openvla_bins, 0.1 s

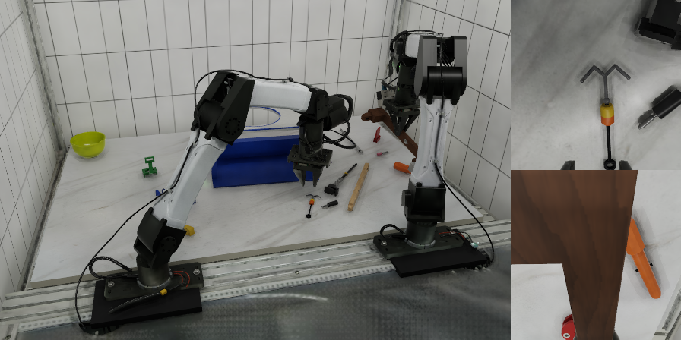R 408 -110 1298, 0 87 49, 94 -17 31, 12. L 141 31 1198, 5 80 60, 95 15 -27, 24. Camera 685, 0 -87 -49

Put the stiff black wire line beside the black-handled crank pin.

128 128 128 128 128 128 0 125 122 123 127 123 125 69
